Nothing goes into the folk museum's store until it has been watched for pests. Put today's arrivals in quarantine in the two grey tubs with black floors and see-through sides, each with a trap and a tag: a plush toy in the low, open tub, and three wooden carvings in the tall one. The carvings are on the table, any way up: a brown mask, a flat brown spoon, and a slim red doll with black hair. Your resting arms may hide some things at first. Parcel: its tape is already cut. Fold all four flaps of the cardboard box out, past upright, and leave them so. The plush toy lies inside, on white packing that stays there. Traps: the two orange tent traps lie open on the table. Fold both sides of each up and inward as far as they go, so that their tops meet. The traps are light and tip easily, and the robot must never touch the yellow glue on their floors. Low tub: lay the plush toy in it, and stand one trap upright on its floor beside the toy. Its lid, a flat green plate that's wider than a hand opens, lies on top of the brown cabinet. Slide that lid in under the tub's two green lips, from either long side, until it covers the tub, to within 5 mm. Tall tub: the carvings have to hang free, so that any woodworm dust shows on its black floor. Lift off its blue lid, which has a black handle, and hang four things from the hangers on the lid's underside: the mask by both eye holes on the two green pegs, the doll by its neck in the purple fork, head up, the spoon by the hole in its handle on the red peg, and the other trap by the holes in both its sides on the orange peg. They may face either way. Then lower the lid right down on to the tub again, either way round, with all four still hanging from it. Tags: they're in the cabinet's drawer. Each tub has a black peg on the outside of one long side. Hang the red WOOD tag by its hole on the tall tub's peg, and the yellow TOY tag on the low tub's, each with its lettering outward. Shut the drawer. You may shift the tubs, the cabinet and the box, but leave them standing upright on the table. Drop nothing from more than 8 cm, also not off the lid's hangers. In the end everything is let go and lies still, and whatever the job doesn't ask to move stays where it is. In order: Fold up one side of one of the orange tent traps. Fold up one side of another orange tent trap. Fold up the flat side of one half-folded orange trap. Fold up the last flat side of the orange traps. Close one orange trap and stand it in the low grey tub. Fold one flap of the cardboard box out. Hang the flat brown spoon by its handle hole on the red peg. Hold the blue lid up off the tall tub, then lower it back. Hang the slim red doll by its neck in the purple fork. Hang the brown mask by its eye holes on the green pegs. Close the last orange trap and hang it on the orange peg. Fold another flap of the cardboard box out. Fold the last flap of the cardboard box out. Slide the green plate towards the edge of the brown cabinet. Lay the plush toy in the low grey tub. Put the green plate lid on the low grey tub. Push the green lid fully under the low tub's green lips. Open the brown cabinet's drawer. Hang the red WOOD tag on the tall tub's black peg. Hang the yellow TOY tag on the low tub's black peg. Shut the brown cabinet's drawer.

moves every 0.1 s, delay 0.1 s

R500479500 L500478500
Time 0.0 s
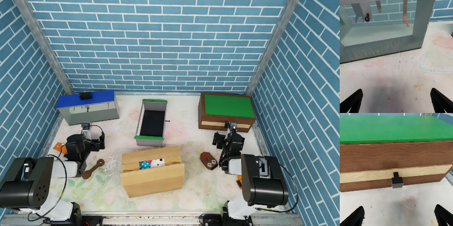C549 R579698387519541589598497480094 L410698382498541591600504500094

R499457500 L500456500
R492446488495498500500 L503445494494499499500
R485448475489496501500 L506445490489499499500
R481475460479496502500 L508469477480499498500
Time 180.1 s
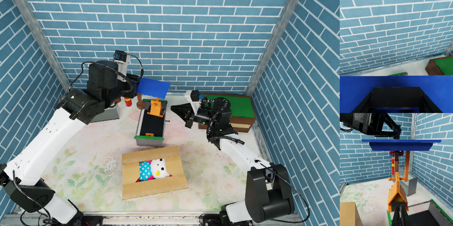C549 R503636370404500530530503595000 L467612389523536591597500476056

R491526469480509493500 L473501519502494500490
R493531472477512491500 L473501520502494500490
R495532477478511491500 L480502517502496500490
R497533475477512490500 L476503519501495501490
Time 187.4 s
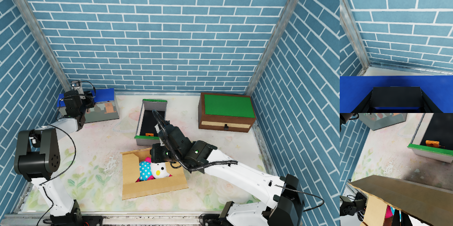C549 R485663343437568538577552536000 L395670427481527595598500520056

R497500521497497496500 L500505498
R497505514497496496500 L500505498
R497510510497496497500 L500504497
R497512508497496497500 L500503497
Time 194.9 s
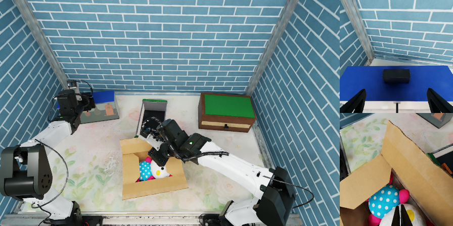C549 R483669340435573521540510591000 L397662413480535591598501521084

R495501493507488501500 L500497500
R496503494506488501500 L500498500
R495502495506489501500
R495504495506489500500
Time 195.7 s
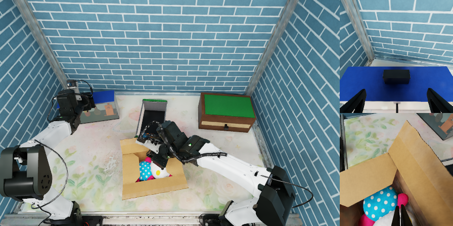C549 R481671340433571520528500596000 L397661413480535592598501521084

R499501495499496501500
R499501495499497500500
R499501496
R500501497
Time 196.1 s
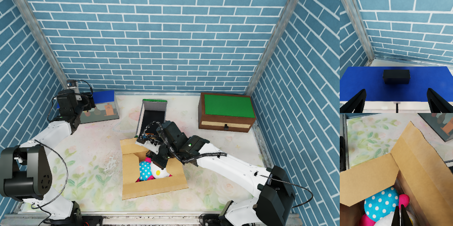C549 R481671339432571518526500597000 L397661413480535592598501521084

R500501498
R500501498
hold
hold
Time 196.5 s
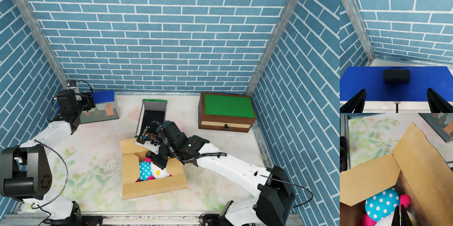C549 R481671339431571518525500597000 L397661413480535592598501521084

hold
R496507500
R492512501
R488516502
R486516503
R485514505
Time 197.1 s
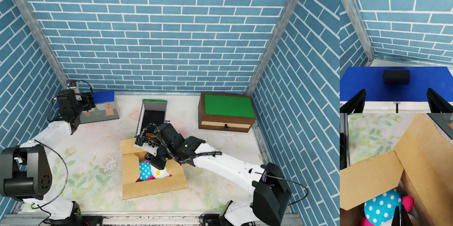C549 R479676338433573515524502597000 L397661413480535592598501521084

R484512507502502503500
R488507508502503503500
R492501508503503503500
R496497507503503502500
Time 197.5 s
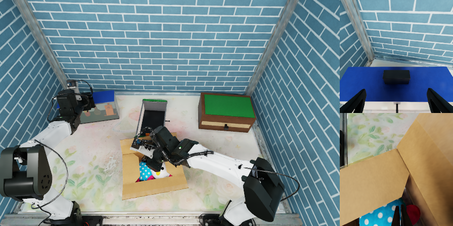C549 R475681338433573514523502597000 L397661413480534592598501521084

R497495506503503502500
R495496504502503501500
R491497503502503501500
R490493502502502501500
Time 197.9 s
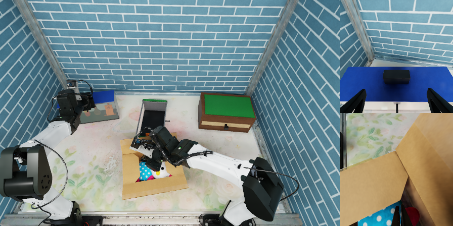C549 R474681338432572515523502597000 L397661413480534592598501521084

R490489504502502501500
R490480506502503502500
R489475505502503502500
R489474503501502501500
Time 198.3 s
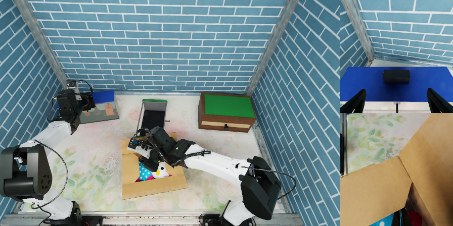C549 R472678338432571516523501597000 L397661413480534592598501521084

R488476501
R486477499
R484476498
R480477497500503499500
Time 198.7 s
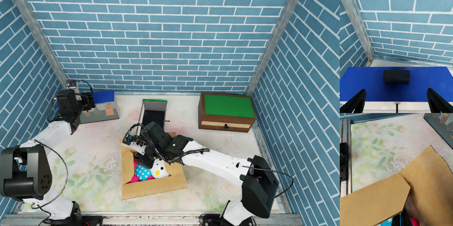C549 R467672338430570515522501597000 L397661413480534592598501521084

R478478497500503499500
R479484498500504498500
R481489499500504498500
R484493500500504498500
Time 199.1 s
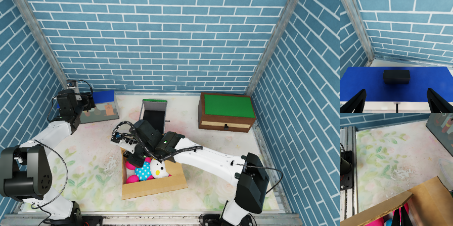C549 R459666336430570515522501598000 L397661413480534592598501521084

R491495501500504499500
R492496502500503499500
R493496503500503500500
R490495502
